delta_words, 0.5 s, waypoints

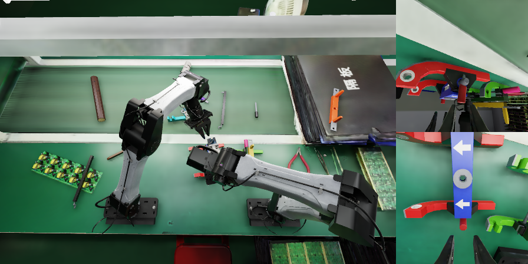R 63 678 117, 1 99 13, 98 -4 21, 25. L 20 695 275, 34 78 -51, 80 4 59, 19. Camera 773, -1 92 38, 100 2 0

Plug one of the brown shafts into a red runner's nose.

R up 6 near 3 ccw 1 tipleft 1 close 1 L right 0 close 1
